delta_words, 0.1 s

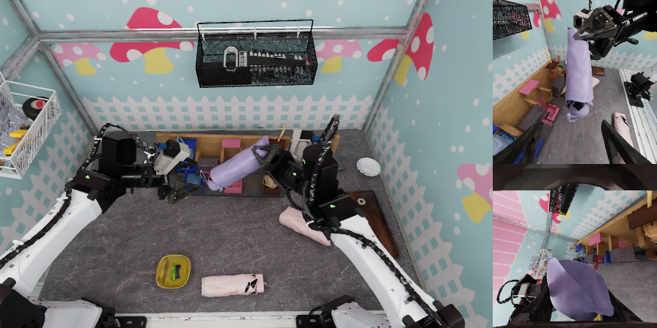R 36 557 457, -65 21 73, 43 90 12, 56. L -134 591 420, 89 36 27, 29 1 -96, 80. Camera 882, 0 79 61, 100 0 0

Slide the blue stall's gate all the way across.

R right 6 up 7 away 5 tipaway 2 cw 3 tipleft 1 close 39 L right 5 up 6 away 1 cw 1 tipright 1 open 1
